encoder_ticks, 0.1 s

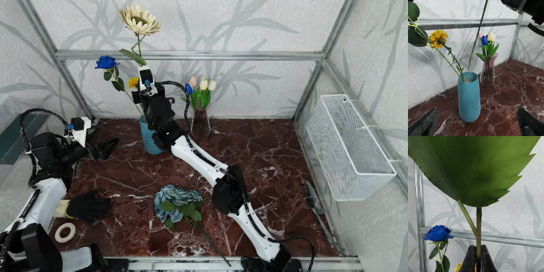R joints 49 141 144 25 27 -11, 502 141 466, 86 29 41, 34 -94 -5, 4. L joints 19 73 49 13 58 8, 378 282 299, 76 -64 -10, -65 -76 2, 95. Camera -115 -63 885, 64 0 -77, 0 -100 0
2600,3648,3688,2330,2350,1928,4,2268,2877,2607,2201,2712,2136,95

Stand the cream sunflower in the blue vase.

2599,3682,3699,2258,2367,1957,1,2268,2877,2607,2201,2712,2136,95
